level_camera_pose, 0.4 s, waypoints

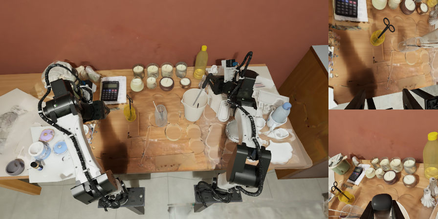R 194 694 585, -59 27 76, 79 39 48, 22. L -259 675 404, 26 83 49, 95 -30 0, 49. Camera 1000, -2 85 52, 100 2 0
R548674396441527576579539548022 L435669351526583549595470500049

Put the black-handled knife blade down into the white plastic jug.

R547685397442524578580535549000 L435669351526583549595470500050
